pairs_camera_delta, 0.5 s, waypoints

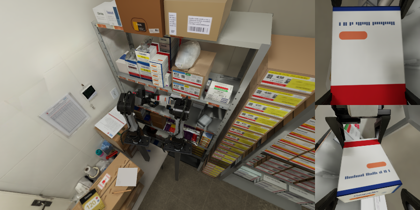R 113 -20 1206, -63 -42 66, 22 -91 -36, 93. L 6 -48 1263, 85 -7 53, -8 96 27, 86. Camera 1078, -11 -61 -78

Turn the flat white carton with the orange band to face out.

R: position x=-7 y=-5 z=+10 rotation rx=-2.4 ry=+0.2 rz=-1.9 grip=+1 | L: position x=-1 y=+1 z=+1 rotation rx=-0.2 ry=+0.0 rz=+0.2 grip=-4
